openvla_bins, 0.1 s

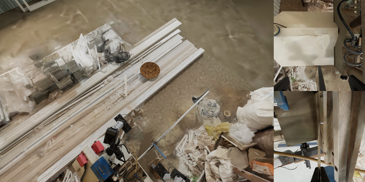R -120 671 1299, 61 79 0, -15 11 98, 4. L 79 834 891, -37 63 69, -66 -70 29, 94. Camera 1524, 0 -42 -91

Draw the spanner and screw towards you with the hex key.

130 133 125 126 127 129 0 128 128 128 128 128 128 255
